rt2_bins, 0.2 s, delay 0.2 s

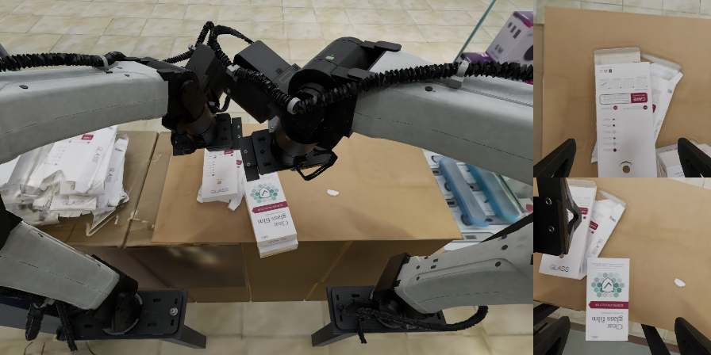R 215 -44 183, 43 7 -90, 22 -98 3, 93. L 317 94 111, 41 -5 -91, 5 -100 8, 93. Camera -85 -5 555, 58 -3 -82, -2 -100 2

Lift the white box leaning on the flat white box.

0 128 128 129 128 128 128 0 127 125 124 128 129 128 1
